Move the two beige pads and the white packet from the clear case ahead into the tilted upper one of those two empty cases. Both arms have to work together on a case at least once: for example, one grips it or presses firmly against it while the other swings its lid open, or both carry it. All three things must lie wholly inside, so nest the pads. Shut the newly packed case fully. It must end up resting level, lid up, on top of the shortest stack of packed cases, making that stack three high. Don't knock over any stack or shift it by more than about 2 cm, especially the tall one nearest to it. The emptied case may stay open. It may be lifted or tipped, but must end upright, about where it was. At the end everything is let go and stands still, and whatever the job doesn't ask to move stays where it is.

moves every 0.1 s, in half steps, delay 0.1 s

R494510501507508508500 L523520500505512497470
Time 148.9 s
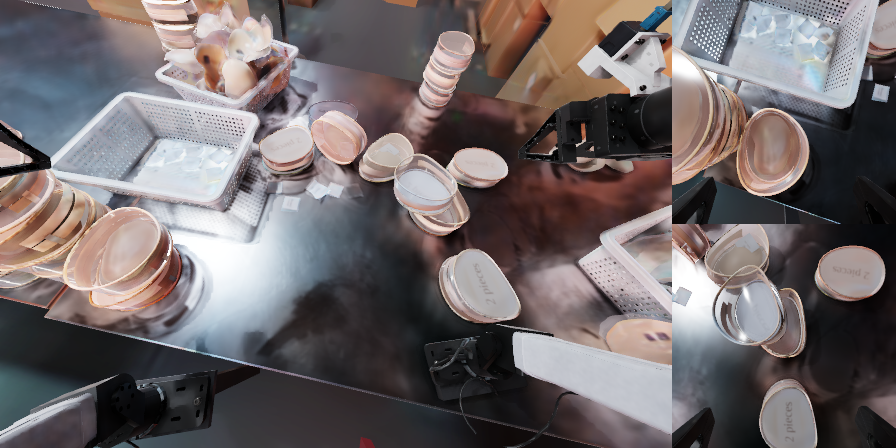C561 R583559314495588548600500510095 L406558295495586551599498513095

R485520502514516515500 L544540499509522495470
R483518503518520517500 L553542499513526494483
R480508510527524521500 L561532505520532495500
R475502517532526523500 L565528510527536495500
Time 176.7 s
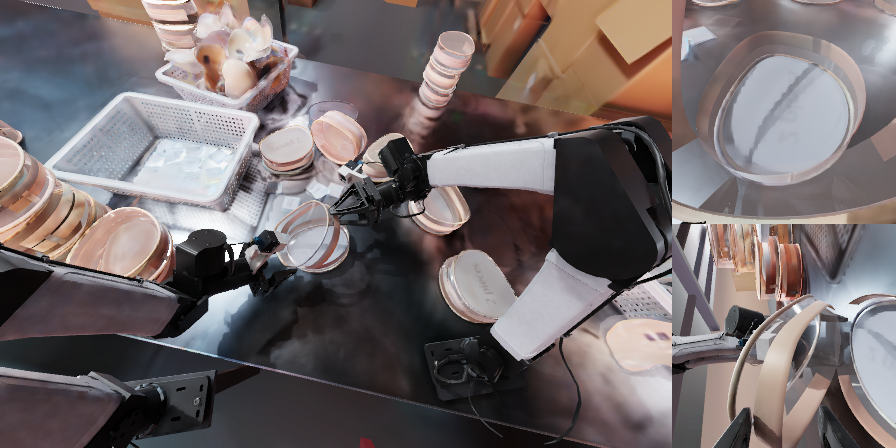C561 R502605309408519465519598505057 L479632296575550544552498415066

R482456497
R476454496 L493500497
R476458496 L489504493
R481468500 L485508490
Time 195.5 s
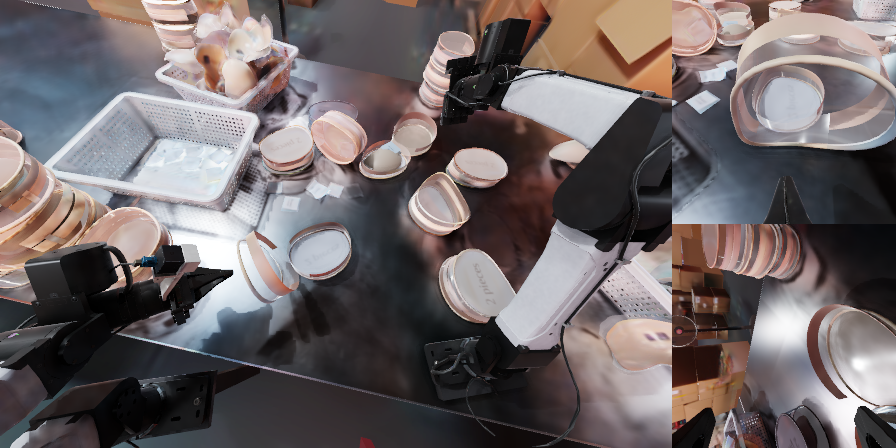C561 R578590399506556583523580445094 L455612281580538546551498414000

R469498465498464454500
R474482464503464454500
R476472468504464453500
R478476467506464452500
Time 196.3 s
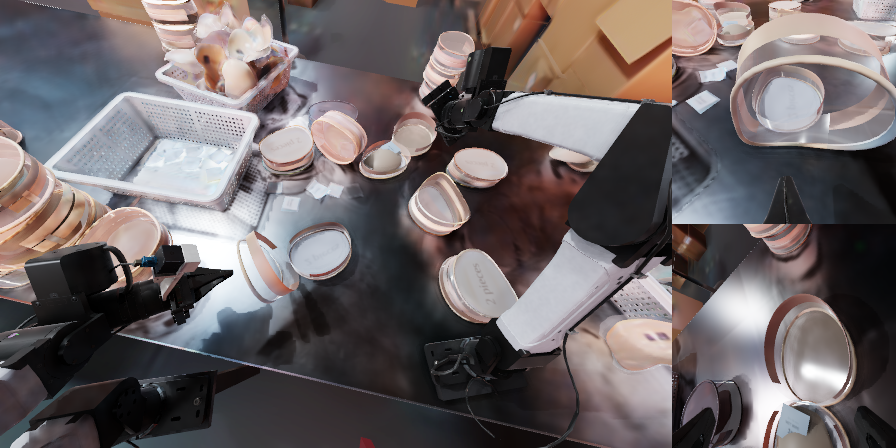C561 R574598390505560580569555454094 L455612281580538546551498414000

R478488467503466454500
R480488467503466454500
R479488468503466454500
R478490467503466454500
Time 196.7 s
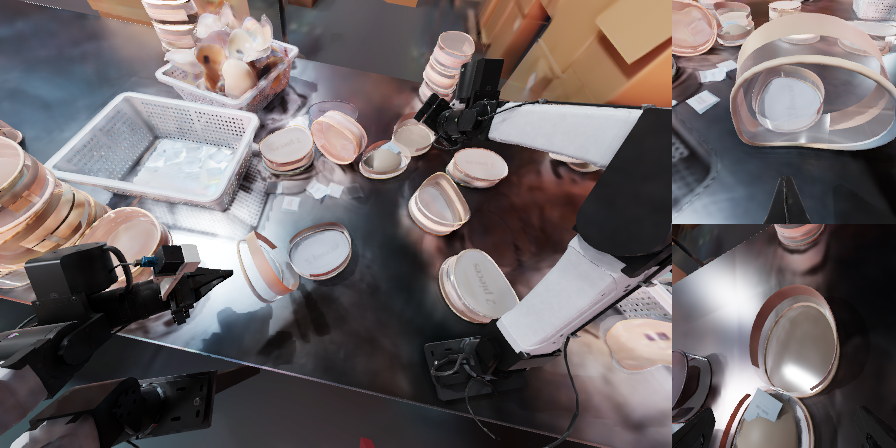C561 R573601385507561579586536465094 L455612281580538546551498414000

R478490467503466454500
R478492467503466454500
R480506479503468458500
R483516487504472465500
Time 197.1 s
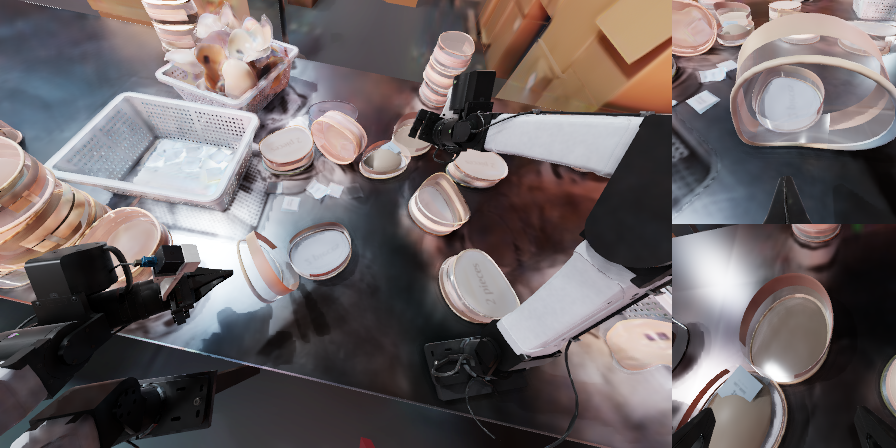C561 R571604380508562578597514479094 L455612281580538546551498414000

R485518495505478474500
R487520501505486485500
R488522507505490492500
R486528508503494498500
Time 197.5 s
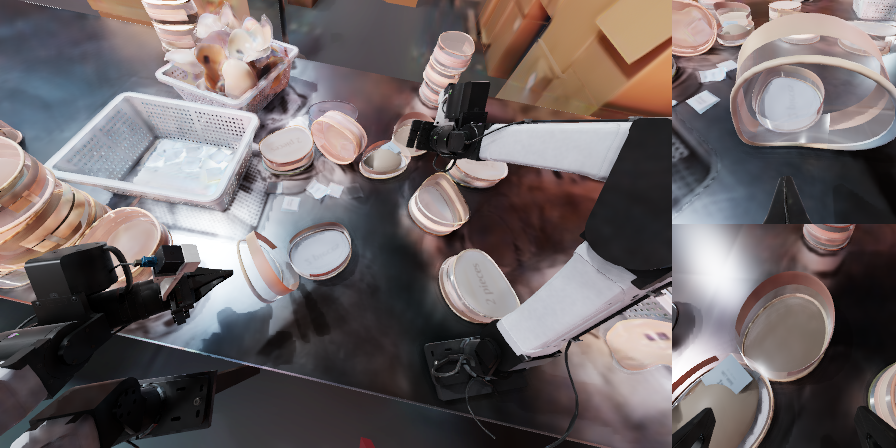C561 R571607381510559580599500488094 L455612281580538546551498414000

R486536504
R487534501
R488530500
R488528500
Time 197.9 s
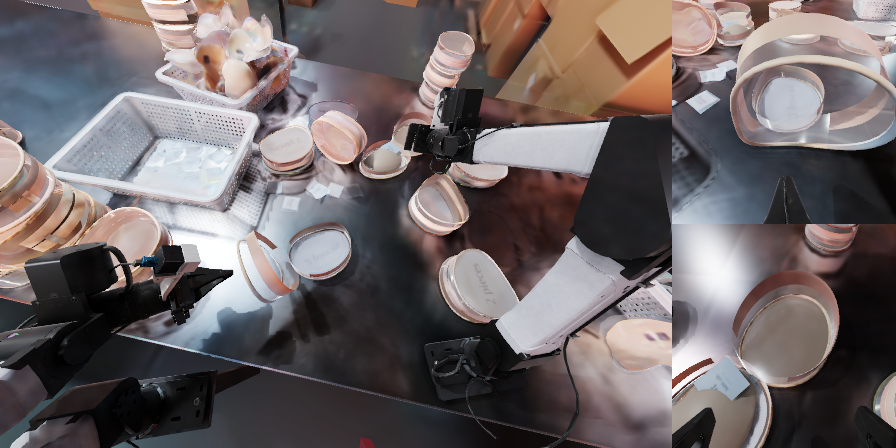C561 R571610382510559580599499489094 L455612281580538546551498414000

R487528498
R488526496
R490520495
R489516493
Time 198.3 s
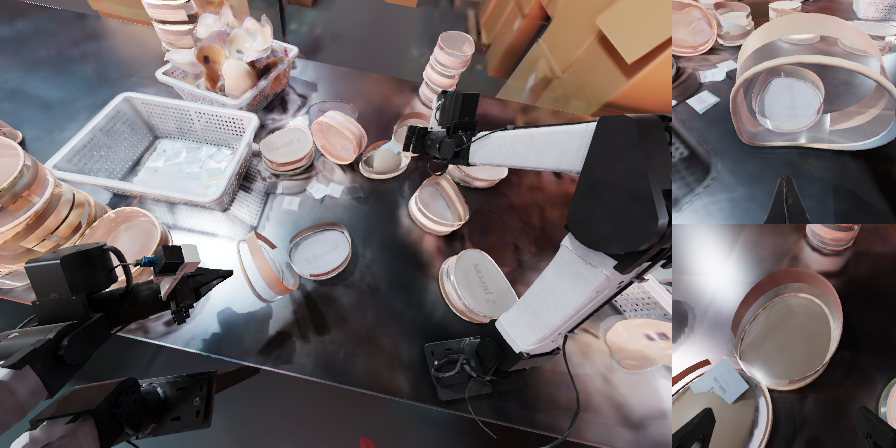C561 R571612383510559580599498489094 L455612281580538546551498414000

R489514493
R489516493
R489516493
R489514493
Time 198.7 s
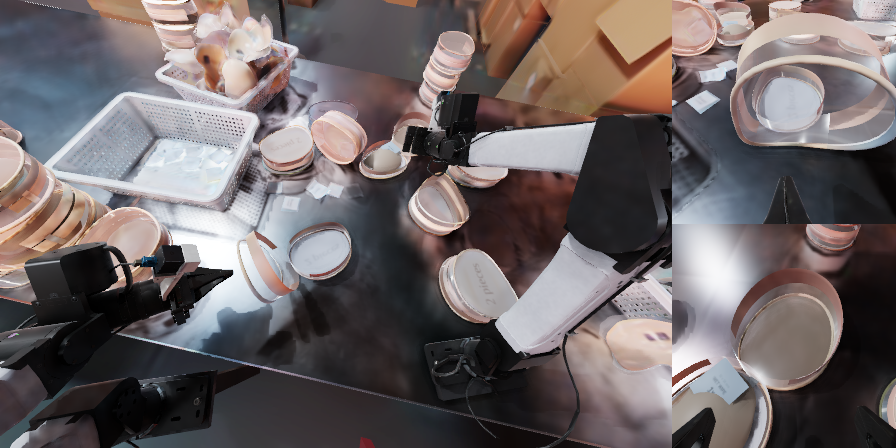C561 R571612383510558581599498489094 L455612281580538546551498414000

R488510496
R490504499
R493502500
hold
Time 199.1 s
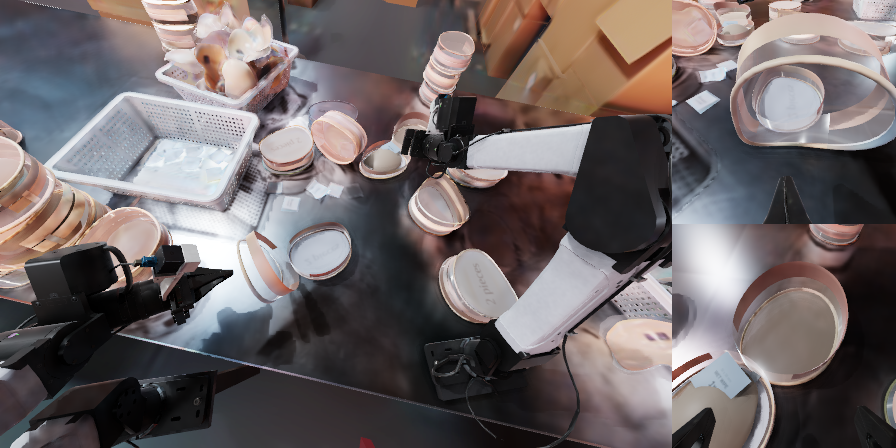C561 R570614382509559580600499490094 L455612281580538546551498414000

hold
hold
hold
hold
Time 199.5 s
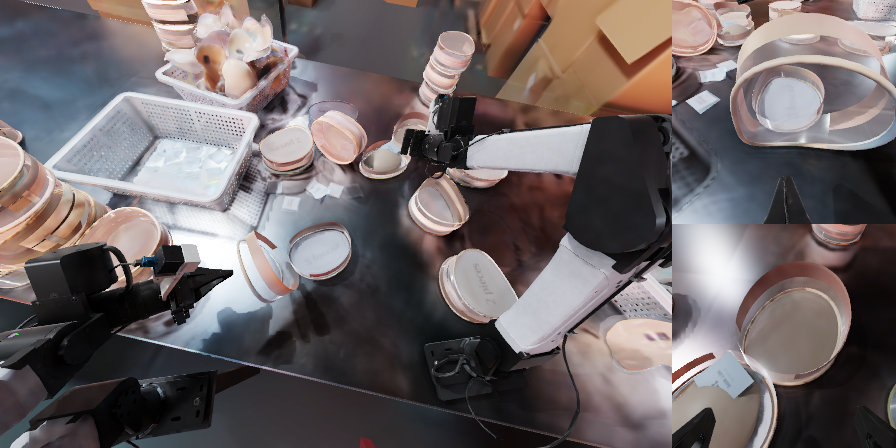C561 R569614382508559580600500491094 L455612281580538546551498414000

R499510505500498500495
R496522512500496500495
R493532516499496498492
R492534519499494498492
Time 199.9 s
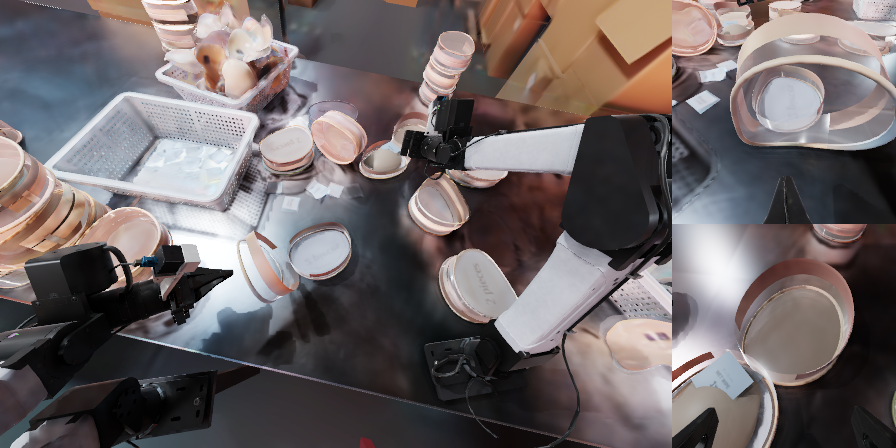C561 R569617382507560580600500491089 L455612281580538546551498414000

R493524523502494499492
R491514528506494499492
R491508531508494498492
R492504533509494499492
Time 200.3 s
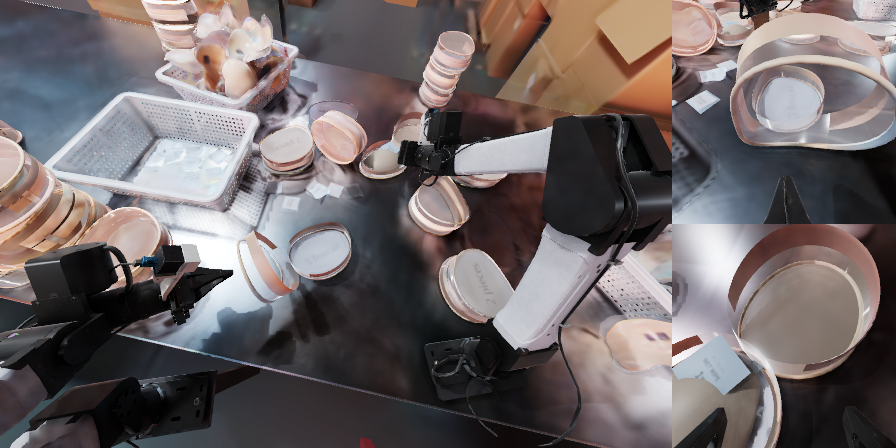C561 R568625383506563578600500492077 L455612281580538546551498414000

R494500532509494499492
R496498528508496498492
R498488524508496498492
R499488522508498498492
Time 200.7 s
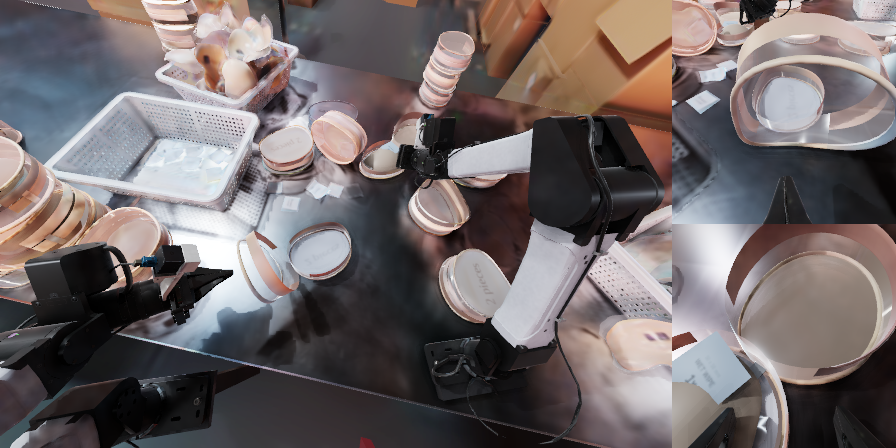C561 R567630385504562578600501494065 L455612281580538546551498414000

R501494521507498496492
R502496520507498496492
R501500518505498497492
R502504515505498497492
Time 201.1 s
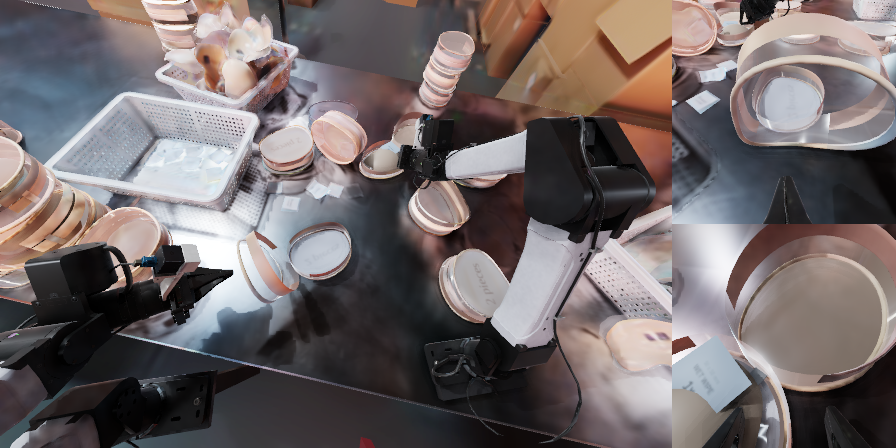C561 R567630386504561579600501494053 L455612281580538546551498414000

R502506515502498496492
R503504512502498496492
R503502510500498496492
R504502507500498496492
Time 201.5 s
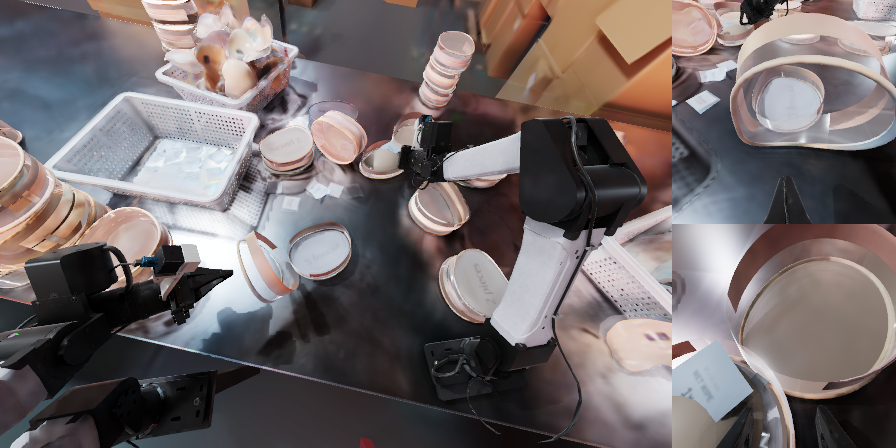C561 R567631388503559581600502495042 L455612281580538546551498414000

R505504504497498495492
R505504504497498495492
R505504504497500495492
R507504503497500495492
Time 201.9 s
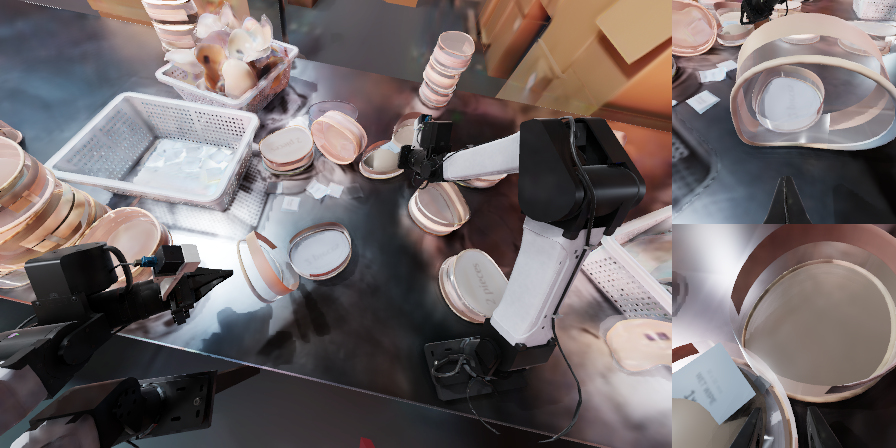C561 R566631388502558581600502496028 L455612281580538546551498414000

R507504500498500497492
R506504499496500498493
R503504498
R502506496
